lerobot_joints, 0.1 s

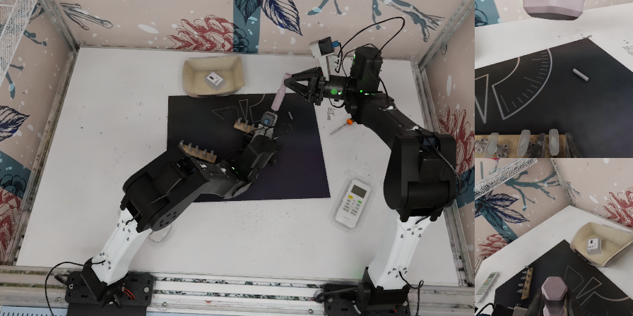R joints 5 123 87 10 -70 3, 500 -103 189, 22 96 -15, 84 -26 -47, 19. L joints -48 131 69 34 -24 -13, 433 -64 28, 85 -32 -42, -35 -94 0, 17. Camera -41 17 891, 42 0 -91, 5 -100 2
{"right_j1.pos": 4.9, "right_j2.pos": 123.0, "right_j3.pos": 87.2, "right_j4.pos": 9.7, "right_j5.pos": -70.1, "right_j6.pos": 2.9, "right_grip.pos": 21, "left_j1.pos": -47.7, "left_j2.pos": 131.3, "left_j3.pos": 69.3, "left_j4.pos": 34.5, "left_j5.pos": -24.0, "left_j6.pos": -12.5, "left_grip.pos": 19}

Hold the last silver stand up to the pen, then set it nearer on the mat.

{"right_j1.pos": 4.9, "right_j2.pos": 123.0, "right_j3.pos": 87.2, "right_j4.pos": 9.7, "right_j5.pos": -70.1, "right_j6.pos": 2.9, "right_grip.pos": 7, "left_j1.pos": -47.7, "left_j2.pos": 131.1, "left_j3.pos": 68.9, "left_j4.pos": 34.3, "left_j5.pos": -24.0, "left_j6.pos": -12.4, "left_grip.pos": 20}
